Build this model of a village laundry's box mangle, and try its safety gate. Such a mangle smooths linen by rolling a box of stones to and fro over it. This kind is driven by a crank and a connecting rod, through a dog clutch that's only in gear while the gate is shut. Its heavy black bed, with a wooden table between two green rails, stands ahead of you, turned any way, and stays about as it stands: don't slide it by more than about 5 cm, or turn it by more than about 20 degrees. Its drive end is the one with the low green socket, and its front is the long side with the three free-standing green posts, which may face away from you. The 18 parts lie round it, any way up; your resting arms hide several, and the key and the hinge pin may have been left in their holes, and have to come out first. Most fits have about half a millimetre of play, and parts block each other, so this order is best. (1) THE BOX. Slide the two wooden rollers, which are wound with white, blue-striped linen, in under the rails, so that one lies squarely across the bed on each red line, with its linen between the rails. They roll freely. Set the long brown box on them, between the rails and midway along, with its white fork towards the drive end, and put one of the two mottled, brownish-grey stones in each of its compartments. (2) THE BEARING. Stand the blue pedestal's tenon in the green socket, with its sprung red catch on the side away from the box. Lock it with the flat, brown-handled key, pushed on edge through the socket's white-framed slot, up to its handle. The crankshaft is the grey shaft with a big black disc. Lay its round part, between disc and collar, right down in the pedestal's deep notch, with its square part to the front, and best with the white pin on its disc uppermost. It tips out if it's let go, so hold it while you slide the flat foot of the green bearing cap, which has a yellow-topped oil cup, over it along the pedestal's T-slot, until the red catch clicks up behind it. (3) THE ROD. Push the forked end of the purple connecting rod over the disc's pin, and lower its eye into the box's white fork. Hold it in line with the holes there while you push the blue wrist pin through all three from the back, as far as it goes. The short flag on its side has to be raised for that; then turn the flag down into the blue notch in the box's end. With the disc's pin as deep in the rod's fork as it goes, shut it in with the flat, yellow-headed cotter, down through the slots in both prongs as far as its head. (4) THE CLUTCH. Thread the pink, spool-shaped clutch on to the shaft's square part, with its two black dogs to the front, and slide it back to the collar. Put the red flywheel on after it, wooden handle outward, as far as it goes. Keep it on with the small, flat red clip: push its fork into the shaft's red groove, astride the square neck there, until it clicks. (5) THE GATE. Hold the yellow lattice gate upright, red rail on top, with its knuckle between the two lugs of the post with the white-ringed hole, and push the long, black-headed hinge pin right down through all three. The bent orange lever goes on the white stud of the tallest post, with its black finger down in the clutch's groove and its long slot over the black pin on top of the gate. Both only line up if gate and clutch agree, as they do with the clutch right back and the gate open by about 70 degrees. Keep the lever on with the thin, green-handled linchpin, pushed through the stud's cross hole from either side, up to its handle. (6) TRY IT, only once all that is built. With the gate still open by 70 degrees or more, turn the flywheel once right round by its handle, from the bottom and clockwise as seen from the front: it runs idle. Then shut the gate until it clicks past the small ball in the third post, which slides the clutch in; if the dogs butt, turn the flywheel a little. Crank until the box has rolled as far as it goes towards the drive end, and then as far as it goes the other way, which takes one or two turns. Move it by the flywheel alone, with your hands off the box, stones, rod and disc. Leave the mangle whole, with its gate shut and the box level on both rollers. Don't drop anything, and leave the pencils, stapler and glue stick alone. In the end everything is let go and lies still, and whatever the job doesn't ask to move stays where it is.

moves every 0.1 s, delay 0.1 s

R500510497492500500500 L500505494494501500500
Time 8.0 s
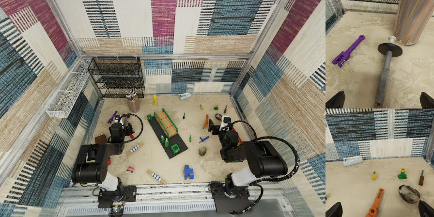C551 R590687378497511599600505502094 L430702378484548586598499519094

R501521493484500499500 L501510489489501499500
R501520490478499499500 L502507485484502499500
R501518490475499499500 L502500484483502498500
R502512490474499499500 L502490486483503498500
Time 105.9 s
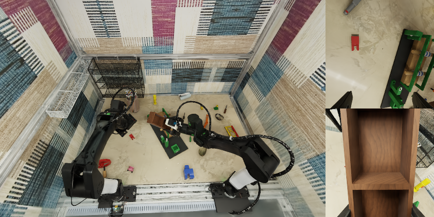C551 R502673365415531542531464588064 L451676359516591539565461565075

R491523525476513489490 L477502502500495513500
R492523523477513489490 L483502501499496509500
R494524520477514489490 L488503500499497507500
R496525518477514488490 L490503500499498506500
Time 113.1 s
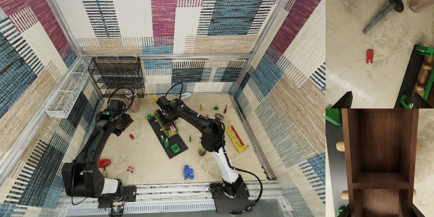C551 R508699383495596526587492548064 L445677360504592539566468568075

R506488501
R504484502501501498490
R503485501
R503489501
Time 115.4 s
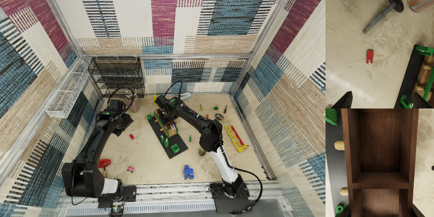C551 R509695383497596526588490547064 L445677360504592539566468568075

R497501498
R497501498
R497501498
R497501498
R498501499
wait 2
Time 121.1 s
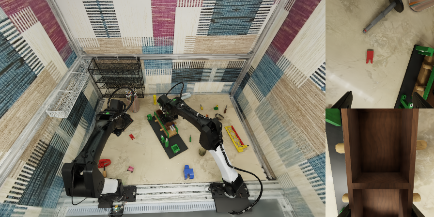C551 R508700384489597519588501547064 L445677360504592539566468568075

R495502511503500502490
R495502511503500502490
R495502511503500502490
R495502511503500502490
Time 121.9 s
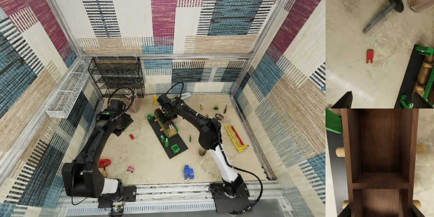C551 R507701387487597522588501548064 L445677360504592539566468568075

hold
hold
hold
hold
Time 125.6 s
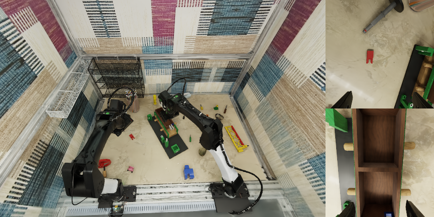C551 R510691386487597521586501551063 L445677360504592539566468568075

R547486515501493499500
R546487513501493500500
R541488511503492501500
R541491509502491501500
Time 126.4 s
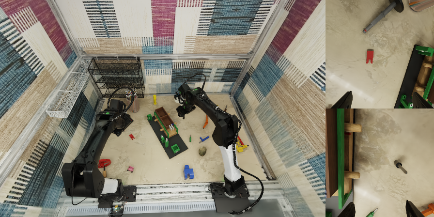C551 R537690392488598517581500559063 L445677360504592539566468568075

R530493504503494501500
R532494504503494502500
R533496502503493502500
R538499500502492502500
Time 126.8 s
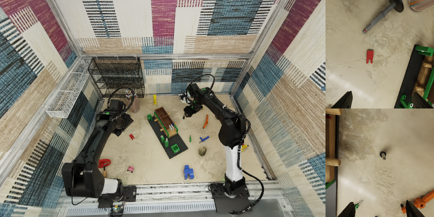C551 R549691393487598516579500562063 L445677360504592539566468568075

R529497501502494502500
R531498504503494502500
R531500504503493502500
R537502503502492502500
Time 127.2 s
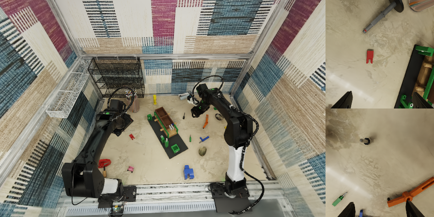C551 R560692393486598516576500565063 L445677360504592539566468568075

R529500503502494502500
R531500506502494502500
R531502507502493502500
R535505508502492502500
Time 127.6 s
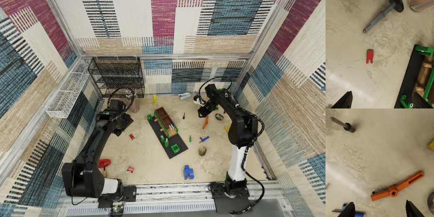C551 R571693395485598516573500568063 L445677360504592539566468568075

R527506506501494502500
R529509507501494502500
R529513509501493502500
R534517511501493503500
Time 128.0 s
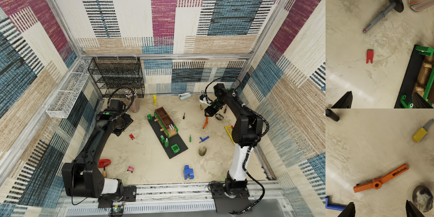C551 R582694397484597517571499571063 L445677360504592539566468568075

R527516509500494502500
R530515509501495502500
R530513509501494502500
R533513510502494503500
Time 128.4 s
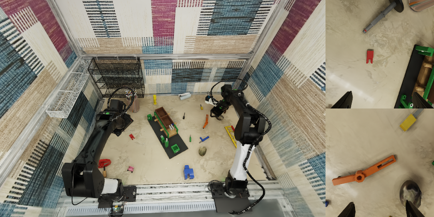C551 R592697399483597517569499573063 L445677360504592539566468568075

R527513508501495503500
R526513504500496503500
R520511504500496503500
R518511504501497503500
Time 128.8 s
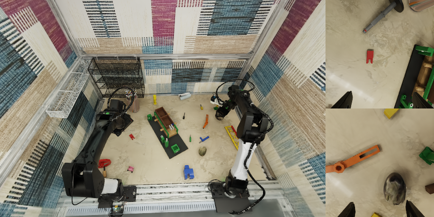C551 R603700402482597519567498575063 L445677360504592539566468568075

R514511502500497503500
R514511500499498503500
R509510500499499503500
R507509500
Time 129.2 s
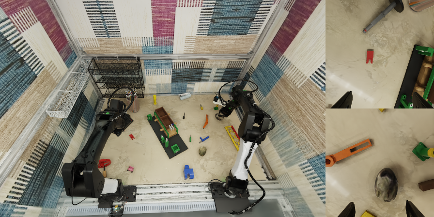C551 R608701402481596520566497575063 L445677360504592539566468568075

R506508500
R507509500499501502500
R509510500498501502500
R509510500498502502500
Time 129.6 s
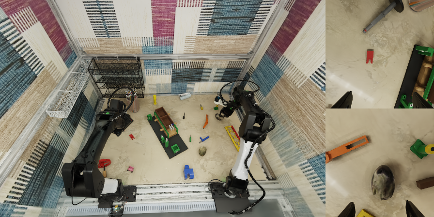C551 R609701403481596520565497576063 L445677360504592539566468568075

R508510500498501502500
R505509499498501503500
R503508499
R501507499
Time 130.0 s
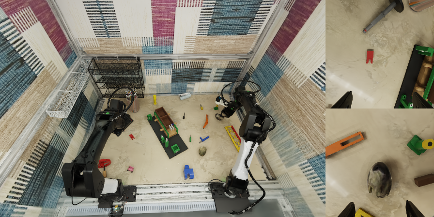C551 R611702403481596520567497575063 L445677360504592539566468568075

R500507499
R500507499
R500507499
R501506499
R501504499
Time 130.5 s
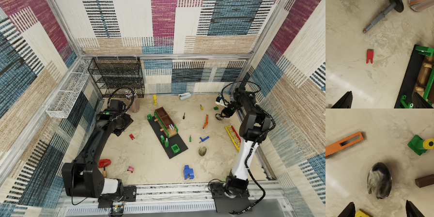C551 R612704403480596519567499575063 L445677360504592539566468568075

R500501499
hold
R499499498
R499500498
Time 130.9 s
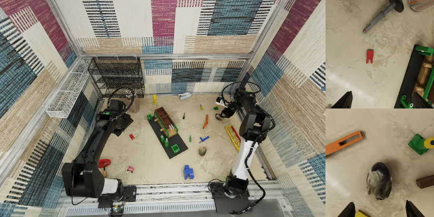C551 R612704403479596519567500575063 L445677360504592539566468568075

hold
hold
R497507502501496499500
R496514505502493499500
R495520506502493499500
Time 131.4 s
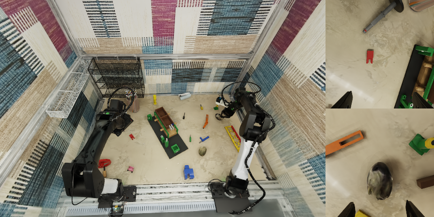C551 R612704403479596520565499576063 L445677360504592539566468568075

R496525506501494499500
R496522504500496500500
R495519504
R494515504
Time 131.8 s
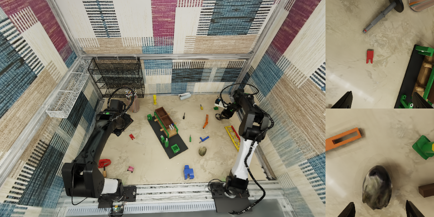C551 R612709404478596519562499578063 L445677360504592539566468568075

R493515503
R494514503500499500500
R494515501499500500500
R494515500498500500500
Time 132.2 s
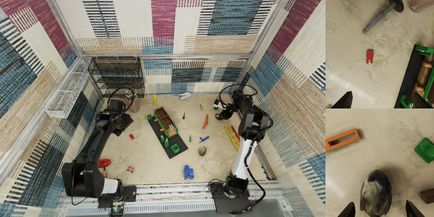C551 R611712405478596519562498579063 L445677360504592539566468568075

R493516499
R494514499
R495512499
R497509500
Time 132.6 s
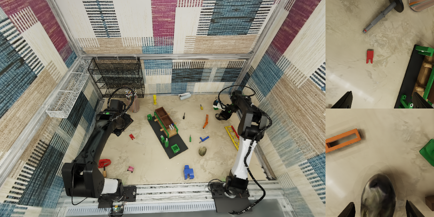C551 R610714405478596518561499579063 L445677360504592539566468568075

R498508500
R498508499
R497508499
R497507499
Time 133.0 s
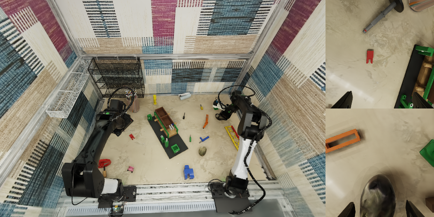C551 R610714405478596518561499579063 L445677360504592539566468568075

R498505500
hold
hold
R502499499
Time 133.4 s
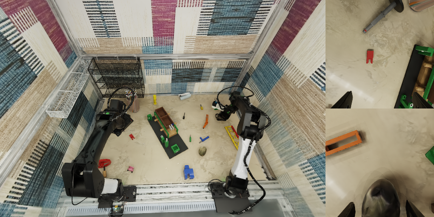C551 R609716405478596518561500579063 L445677360504592539566468568075

R502499499
R502499499
R502499500
R501499500
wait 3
R500498500500500500460
R500498500500500500460
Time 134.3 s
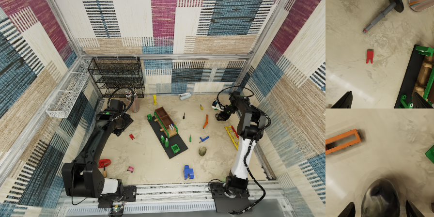C551 R609716405478596518561500579045 L445677360504592539566468568075

R500499500500500500460
R500498500500500500462
R500498500500500500462
R500498501500500500462
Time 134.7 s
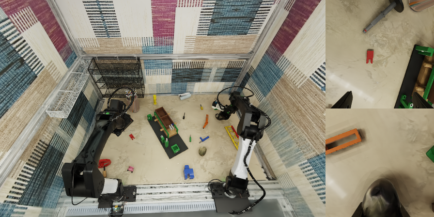C551 R609716404478596517561500579038 L445677360504592539566468568075

R500492498
R499486495499500501490
R500480494
R501474494
R501468499
R502463504505500499490
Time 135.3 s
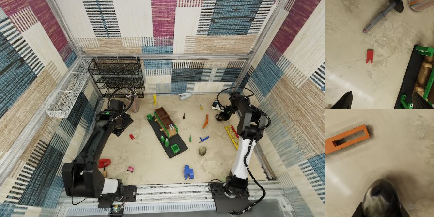C551 R608715402477597512561505579038 L445677360504592539566468568075

R502467505506500499490
R502473504505500499490
R502476503505500499490
R502476505506499499490
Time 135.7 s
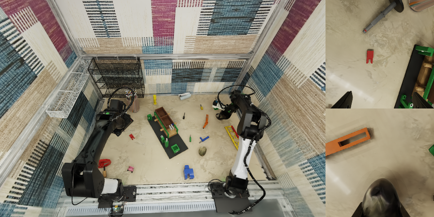C551 R609712402477597513562504579038 L445677360504592539566468568075

R502477505506499499490
R502476505506500499490
R502478505506500499490
R502484505505500500490
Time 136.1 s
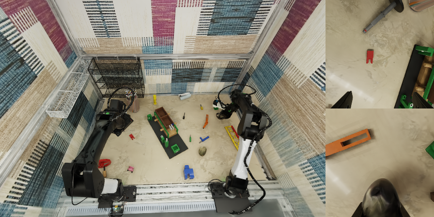C551 R609708402478596515562501579038 L445677360504592539566468568075

R501492503
hold
R498505500
R497505500
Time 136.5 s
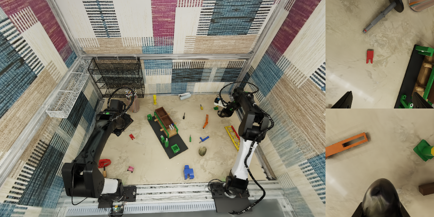C551 R610705403479596518562499578038 L445677360504592539566468568075

R498504500
R498504500
R498505500
R498504500
R499504500
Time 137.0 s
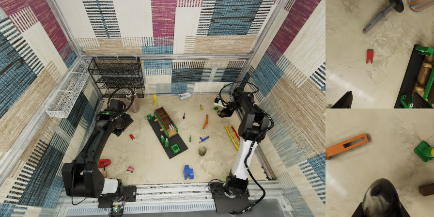C551 R609705403478596518562499579038 L445677360504592539566468568075

R499505499
R499504499
R486501498497504499490
R473497497495507499490
R462493495495509498490
R455488492495510498490
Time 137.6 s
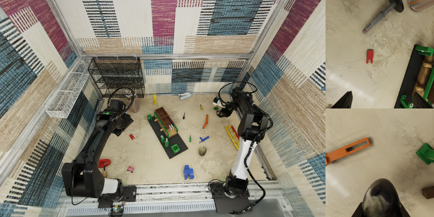C551 R604706404478596516564502577038 L445677360504592539566468568075

R459483490496510497490
R465476490499511496490
R467473489500512496490
R468475488500512496490
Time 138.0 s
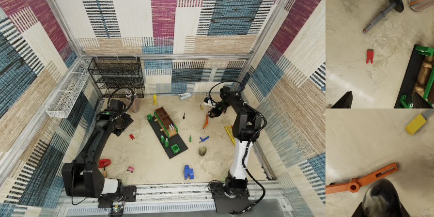C551 R588703400479597513568505573038 L445677360504592539566468568075

R466477488500511496490
R465479486499511496490
R467480485499511495490
R467479485499511495490
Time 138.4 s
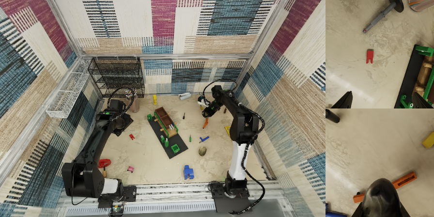C551 R575699397481597513572505569038 L445677360504592539566468568075

R467479485500512495490
R468479486500512496490
R467479489501512496490
R466479492502511496490
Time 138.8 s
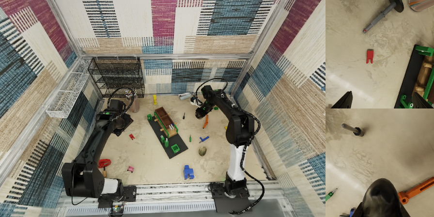C551 R561696393484598511576505565038 L445677360504592539566468568075

R466477497503511496490
R465478501504511497490
R464483502504511497490
R466493501502511496490
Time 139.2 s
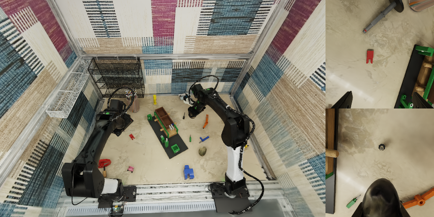C551 R547688392484597516579503561038 L445677360504592539566468568075

R465501500500511496490
R465502499500511496490
R466500500501511497490
R465498498503511497490
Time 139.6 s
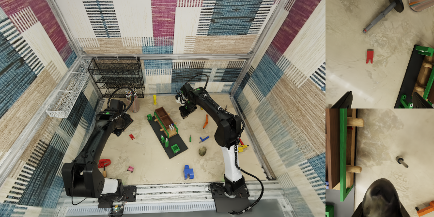C551 R535688391485598516582503557038 L445677360504592539566468568075

R464498498504510498490
R464499497504510498490
R477500500503509497490
R481502500503508498490
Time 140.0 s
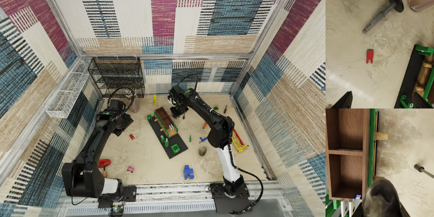C551 R521687388484597518584504553038 L445677360504592539566468568075

R485503500503508497490
R484503500504507498490
R483503502505506498490
R485502501505505498490
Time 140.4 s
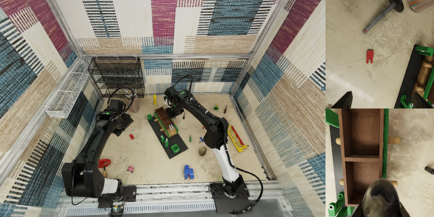C551 R514688385485597518587504550038 L445677360504592539566468568075

R487502504505504498490
R491502506505504498490
R493502506505503498490
R494502505505503498490
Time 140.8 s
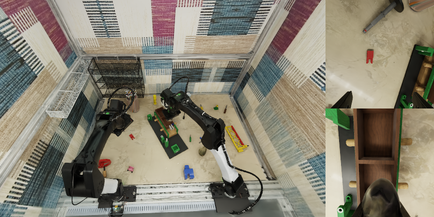C551 R510689384485597519587504550038 L445677360504592539566468568075

R493502504505502498490
R492503504505502498490
R494504506505502498490
R496503508505502498490
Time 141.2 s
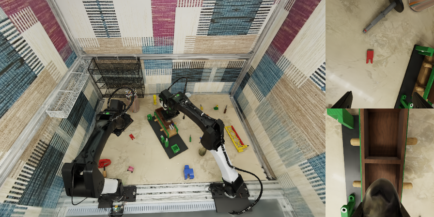C551 R508689383484597519586504550038 L445677360504592539566468568075

R499503509504503498490
R500503509504503498490
R500502509505503498490
R500500509505503498490
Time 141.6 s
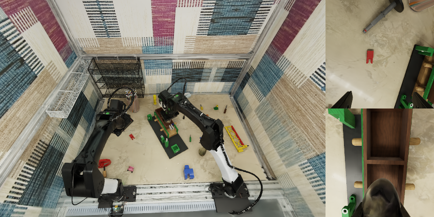C551 R508690383485597519586504550038 L445677360504592539566468568075

R500500508504502499490
R499500506503501499490
R499500504
R499499502
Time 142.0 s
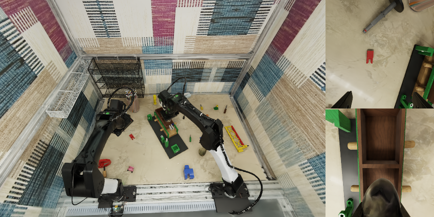C551 R508690385487597522587501549038 L445677360504592539566468568075

hold
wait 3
R499502501
R498504502501500501490
R499506502
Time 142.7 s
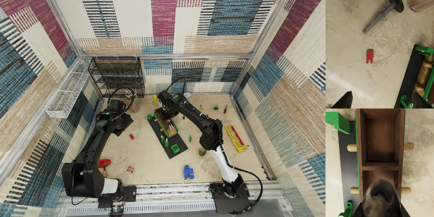C551 R507690385486596523587500549038 L445677360504592539566468568075

R501509502
R502507501
R501502502
R502500502
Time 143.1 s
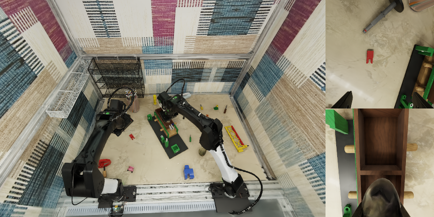C551 R507693386486596523587500549038 L445677360504592539566468568075

R503504500
R505507498499501500490
R505504497
R504497499
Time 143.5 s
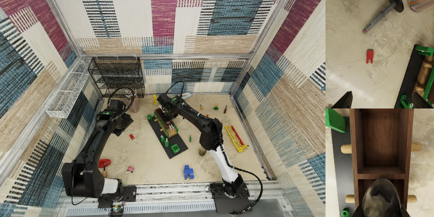C551 R507698385488597522587500549038 L445677360504592539566468568075

R503494500
R503489500
R503486501
R504487500
